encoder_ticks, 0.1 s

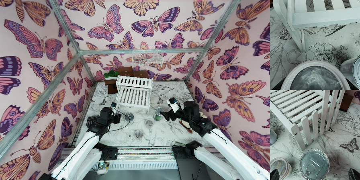R joints 21 48 37 -24 -16 -11, 253 -159 207, 64 54 -55, 64 -77 0, 92. L joints -17 49 26 -22 -1 0, 258 225 126, 69 -21 -69, -29 -96 0, 69. Camera -51 69 803, 64 0 -77, -1 -100 -1
2282,2595,2467,1775,1865,1923,92,1852,2604,2349,1800,2035,2049,69

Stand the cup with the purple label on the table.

2282,2595,2467,1775,1865,1923,92,1900,2603,2238,1944,2078,2090,55
